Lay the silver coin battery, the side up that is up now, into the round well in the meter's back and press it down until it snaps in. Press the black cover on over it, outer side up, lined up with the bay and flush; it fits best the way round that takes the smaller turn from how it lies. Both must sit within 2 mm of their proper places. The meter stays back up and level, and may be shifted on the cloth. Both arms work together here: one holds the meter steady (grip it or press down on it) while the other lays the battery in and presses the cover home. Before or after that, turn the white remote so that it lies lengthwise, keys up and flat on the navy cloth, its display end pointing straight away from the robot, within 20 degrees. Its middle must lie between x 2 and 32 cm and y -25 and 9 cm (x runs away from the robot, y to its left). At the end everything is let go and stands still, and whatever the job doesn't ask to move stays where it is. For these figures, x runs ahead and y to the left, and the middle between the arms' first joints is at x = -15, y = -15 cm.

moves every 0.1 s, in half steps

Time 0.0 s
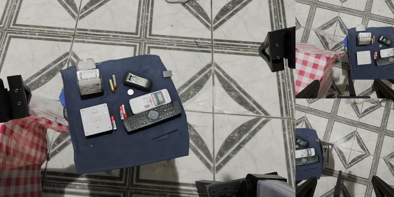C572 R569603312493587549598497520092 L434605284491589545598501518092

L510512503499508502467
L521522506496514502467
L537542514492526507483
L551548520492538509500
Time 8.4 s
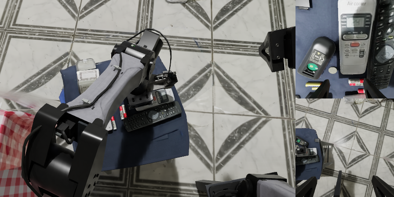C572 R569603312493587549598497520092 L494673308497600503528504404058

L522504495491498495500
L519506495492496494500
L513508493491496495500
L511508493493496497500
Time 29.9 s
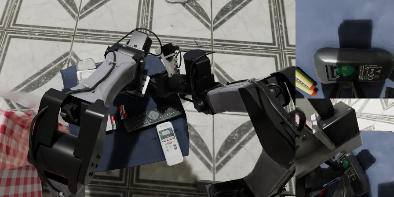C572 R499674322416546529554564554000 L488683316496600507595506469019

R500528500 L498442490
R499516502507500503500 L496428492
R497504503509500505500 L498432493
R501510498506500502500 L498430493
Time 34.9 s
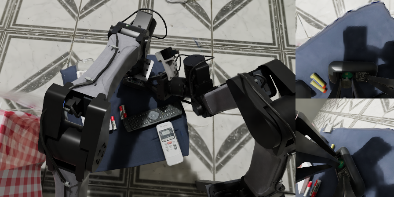C572 R499678323415542531552563558000 L491675325496600509595506469019

R503508497 L502530501
R503508497 L503526500
R503510497 L502520501
R503508497 L502518501
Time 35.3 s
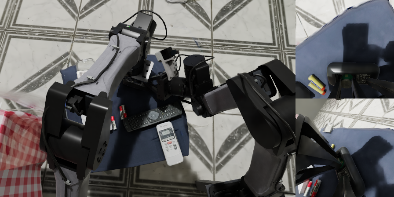C572 R499678323415542530552563558000 L491677325496600508595506469019

R503510497 L502518501
R503510497 L502518501
R503510497 L503514503
R503508497 L502508504
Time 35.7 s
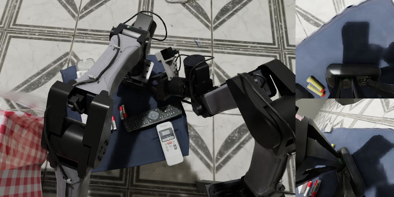C572 R499678323414542530552563558000 L491678325496600507595506469019

R503508497 L502508501
R503508497 L501506498
R503508497 L500504500
R503508497
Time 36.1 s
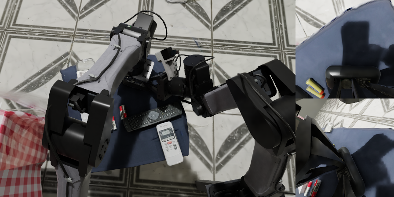C572 R499678323414542530552563558000 L491678326496600507595506469019

R503508497 L500504497
R503508497 L500504497
R503508497 L500504497
R503508497 L500504497
R503508497 L500504497
R503508497 L500504497
R503508497 L500504497
R503508497 L500504497
R503508497 L500504497500500500514
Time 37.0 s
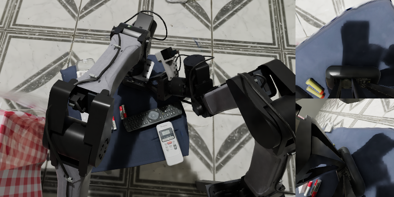C572 R499678323414542530551563558000 L491678326496600507595506469021

R503508497 L500502497500500500506
R503508497
R501508498
R501508498 L503502497
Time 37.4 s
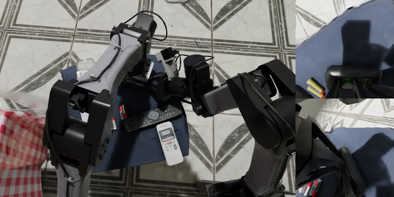C572 R499678323414542530551563558000 L491678325495600507595507469025

R503508497
R503508497 L503488503503500497500
R501508498 L505474507505500497500
R501508498 L505470507507500495500
R501508498 L507468508508500496500
R501508498 L507468508508500496500
R500508497 L507468508508500496500
R501508498 L505470507508500496500
R501508498 L505470507508500496500
R501508498 L505470507508500496500
R501508498 L505470507505500497500
R501508498 L505472507505500497500
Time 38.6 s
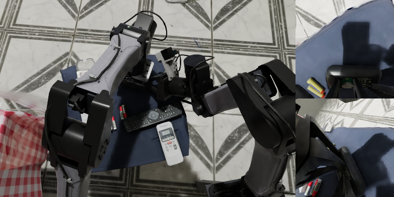C572 R499678322414542530551564558000 L491678326496600508595507469025

R501508498 L505474507
R501508498 L505478507
R501508498 L502486504
R501508498 L502492504
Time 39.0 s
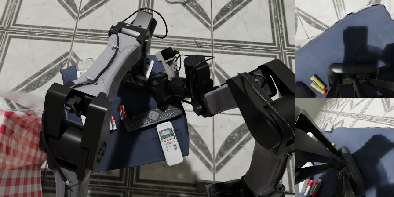C572 R499678322414542530551564558000 L491675326496599510595507469025

R501508498 L502494504
R501508498 L502496504
R501508498
R501508498
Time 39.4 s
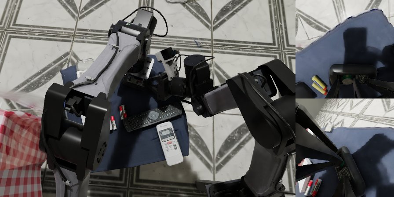C572 R499678322414542530551564558000 L491675327497599511595507469025

R501508498
R501508498
R501508498 L500502497
R501508498
R501508498
R501508498 L500504497
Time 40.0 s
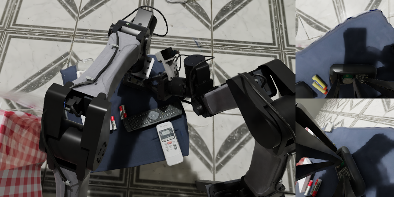C572 R499678322414542530551564558000 L491674327497599511595507469025

R501508498 L500504497
R501508498 L500504497
R501508498 L500506490497502500482
R501508498 L498508483496502502482
R501508498 L498508483496502502492
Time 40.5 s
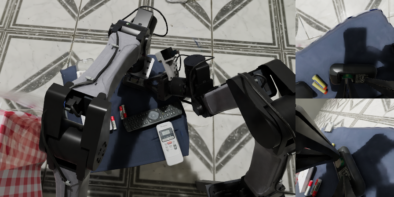C572 R499678322414542530551564558000 L491674327497599511595507469004

R501508498 L495508483
R501508498 L494516482
R501508498 L495522481493500502500
R501508498 L495526481492500504500
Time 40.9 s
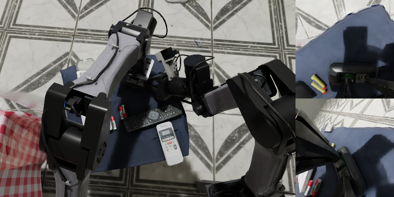C572 R499678322414542530551564558000 L491675326496599510595507469004

R501508498 L495530483492500504500
R501508498 L495536483490500502500
R501508498 L495542481489502504500
R501508498 L495542481489502504500
R501508498 L495542481489500504500
R501508498 L495542481489500504500
R501508498 L495542481489500504500
R501508498 L495542481489500504500
R501508498 L495542481489502504500
R501508498 L494538482489502504500
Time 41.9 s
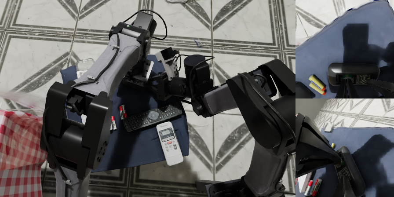C572 R499678322414542530551564558000 L491677325495600507595507469004

R501508498 L497528488493500502500
R501508498 L499516494
R501508498 L499512494
R501490498 L499496494
R501472498 L499480494
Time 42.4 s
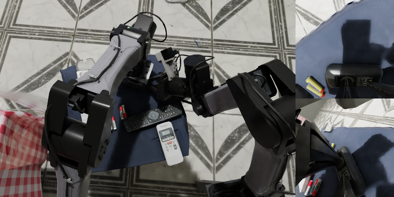C572 R499678322414542529551564558000 L490679324495600506595507469004

R532450495 L507452495497498500500
R563430492 L512424494497494500500
R584426501507502501500 L529428495500484500536
R576410517522496510500 L545442498504476498536
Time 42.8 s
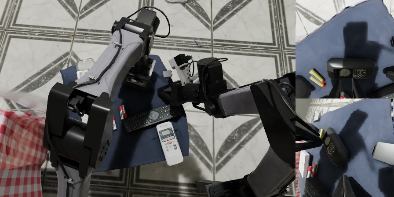C572 R512681316420555525560568543000 L493673324495600505595507471030

R561398526536490516500 L552464493504468498519
R530404529539488516500 L537472496503472497500
R519404531542488515500 L542482503505464497500
R514404534544488515500 L549486506507456495500
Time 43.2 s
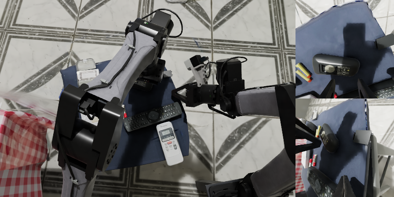C572 R522680314420555524559569541000 L500673322494600504598506483040

R507406539544488515500 L543486507508462496500
R499408546544490515500 L546490506508464496500
R485410547546490513500 L539494508509464495500
R483410550546492513500 L533496513509466495500
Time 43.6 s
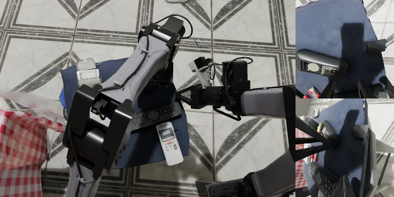C572 R525679312419554522558570541000 L506675320494600503600506498040

R482410555546494513500 L530496517509468495500
R483410556546494513500 L527490521512476494500
R485416554544494512500 L527488524512480494500
R487430551538496510500 L526486526513482493500
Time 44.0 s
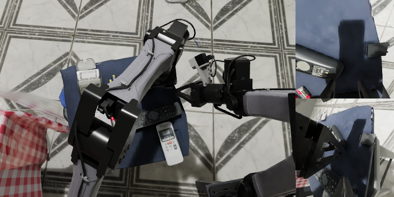C572 R523673314417550524555569547000 L508678319493600502599507509040

R491448547533498506500 L526488526513482493500
R495466535525500504500 L526488526513484493500
R498480524519500502500 L527490524512484494500
R499486517513500500500 L524490522511486496500
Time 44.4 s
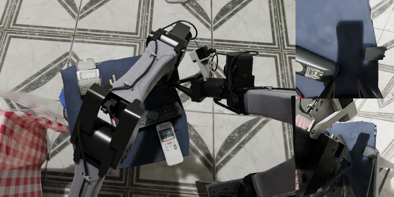C572 R523669318415545528553565554000 L510680319494600503599506515040

R500490513508502499500 L519486521511490496500
R501494508 L516478525512494494500
R502498504 L513476526512494494500
L511476524511496496500
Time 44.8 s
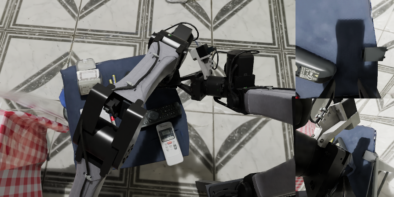C572 R522668319415544529552564557000 L511681319494600503598506517040

L511476524511496496500
L511476524511496496500
L506482518508498496500
R500504497 L502488510
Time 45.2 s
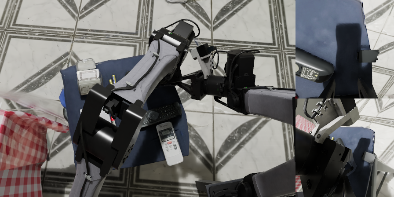C572 R523668319415544530553563557000 L512679321495600505598504518040

R500504497 L501490506
R500504497 L501492506
R500504497 L501492506
R500504497 L501492506
R500504497 L501492506
R501504498 L500492503
R500504497 L500492503
R500502497 L500494503
R500502497 L500494503
R500504497 L500494503
R500504497 L502494501
R500502497 L502494501
L502494501
L500494503
L500494503
L500494503
L510492516503500500506
L519492531503498500506
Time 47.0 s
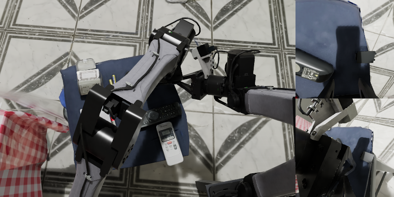C572 R523668320416545532555563556000 L513676324496600509598503519043

L527498540
R495500493 L523528532493498502500
R495500493 L507566503481498508500
R495500493 L493582479472498513500
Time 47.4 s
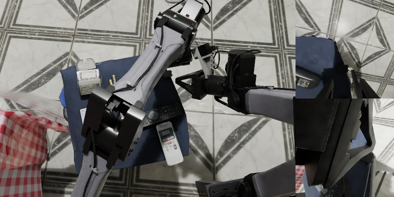C572 R523668320416544531554563555000 L519669335501598520598495519045

R497502495 L491576473472498513500
R498502496 L491562473476498511500
L490564471477498510500
L488570470477498510500
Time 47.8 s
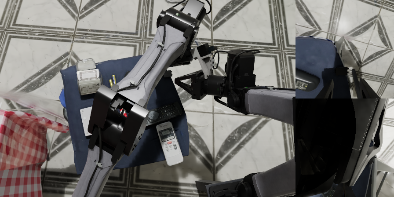C572 R523668320416544531553563556000 L520670336500598518598496519045

L492576475478498508500
L492580475478498508500
L492578475478498508500
L491572473480498509500
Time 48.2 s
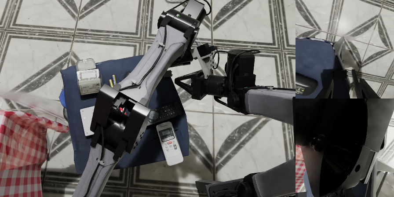C572 R523668320416544531553563556000 L520673337500598518598496520045

L490566471480498509500
L488562470480498509500
L488562470480500509500
L488564470480500509500
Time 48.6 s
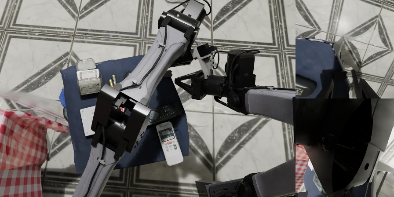C572 R523668320416544531553564556000 L520674337500599516598497520045

L488560470480500509500
L492542475485500506500
L497516485492500501500
L502496494
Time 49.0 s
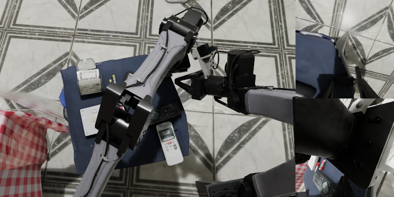C572 R523668319416544530553563556000 L519681334496600509598502521045

L503494497
L501494498
L501494498
L500494500
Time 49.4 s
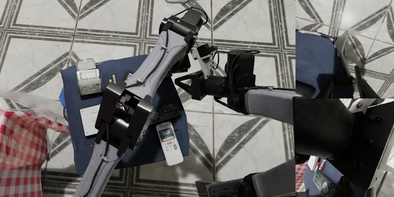C572 R523668319416544530553563556000 L519681334497600508598502520045

L500494500
L500494500
L500494500
L500494500
L500494500
R514498498 L498498496
R528496497 L495500493502498501500
R539492496 L498496499
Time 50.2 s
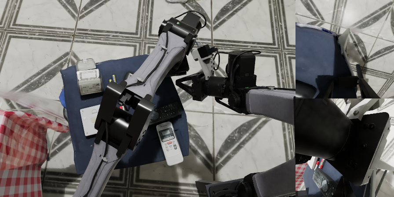C572 R525669319416545530554564555000 L518683331495600505598504521045

R547488496 L505486509507498498500
R531482497 L506494512507500498500
R514480498505496504500 L507500511506500499500
R502480501505496504500 L505506509
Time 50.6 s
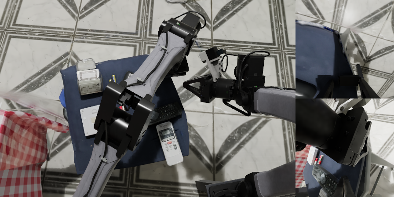C572 R529669317416546529554564554000 L517683331495600505598504521045

R501480506505498504500 L504512508503500500500
R504480508506498502500 L504510508
R502480510507498503500 L504510508
R504480511506500502500 L504510508
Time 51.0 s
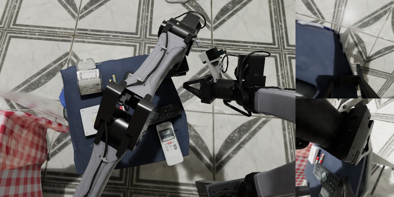C572 R530669317416545529553565555000 L517683331495600505598504521045

R503482512506500502500 L504510508
R500486510 L504510508503500500480
R499494507 L504510508503500500480
L505510507503500500489
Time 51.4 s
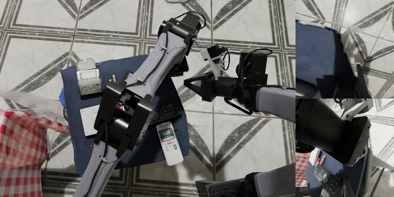C572 R530667318415544529553564556000 L517683331494600505598505521029

L505510507
L503510505
L505510504
L503496503
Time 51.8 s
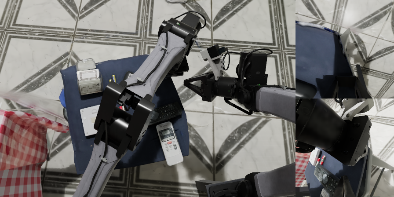C572 R530667318415544529553564556000 L517683331495600506598504521029

L503484503
L500454500
L500426497
L495432491
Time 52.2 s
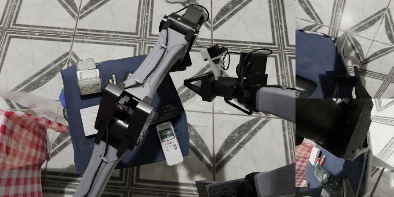C572 R530667318415544529553564556000 L520676335498599511598500521029

L486446479491500505500
L481468469485500509500
L479486465484500510500
L479494465485500509500
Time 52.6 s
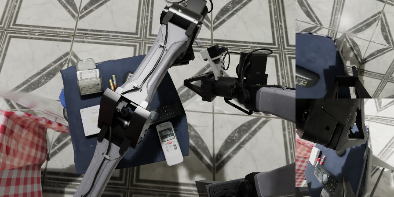C572 R530667318415544529553564556000 L520671335498599512598499521029

R485502503 L466498460485506509500
R471504505 L455500457488514508500
R448508510 L437484457496526505500
R430516511 L434452473508538496500
